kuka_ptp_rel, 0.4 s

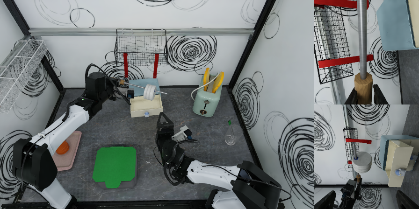R joints 55 75 30 47 47 91, 306 -83 243, 99 14 2, 2 3 -100, 89. L joints -21 98 84 -7 -2 92, 499 116 298, 89 -31 -34, -30 16 -94, 22. Camera -132 -48 895, 63 -2 -77, -2 -100 1

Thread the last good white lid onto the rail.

R: PTP_REL {A1 -1.12, A2 -3.55, A3 -3.46, A4 0.28, A5 -1.61, A6 -7.51}
R: GRIP(89.6)
L: PTP_REL {A1 -2.32, A2 4.88, A3 8.44, A4 -4.74, A5 -12.46, A6 -4.26}
L: GRIP(0.0)
